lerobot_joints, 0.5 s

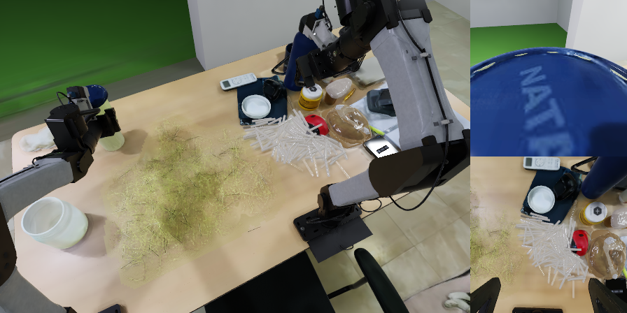R joints -13 76 98 -85 -7 -12, 266 -390 310, 47 2 -88, 0 -100 -2, 92. L joints -23 109 68 21 -8 -4, 520 152 171, 91 -24 -34, -24 -97 2, 78. Camera -107 -8 742, 48 -21 -85, -42 -91 -1
{"right_j1.pos": -13.1, "right_j2.pos": 75.7, "right_j3.pos": 97.7, "right_j4.pos": -84.9, "right_j5.pos": -7.2, "right_j6.pos": -11.6, "right_grip.pos": 100, "left_j1.pos": -23.2, "left_j2.pos": 109.0, "left_j3.pos": 67.8, "left_j4.pos": 20.9, "left_j5.pos": -8.3, "left_j6.pos": -4.0, "left_grip.pos": 84}

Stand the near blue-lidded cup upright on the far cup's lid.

{"right_j1.pos": -13.1, "right_j2.pos": 75.7, "right_j3.pos": 97.7, "right_j4.pos": -84.9, "right_j5.pos": -7.2, "right_j6.pos": -11.6, "right_grip.pos": 100, "left_j1.pos": -18.1, "left_j2.pos": 111.7, "left_j3.pos": 71.3, "left_j4.pos": 21.9, "left_j5.pos": -0.2, "left_j6.pos": -0.2, "left_grip.pos": 77}
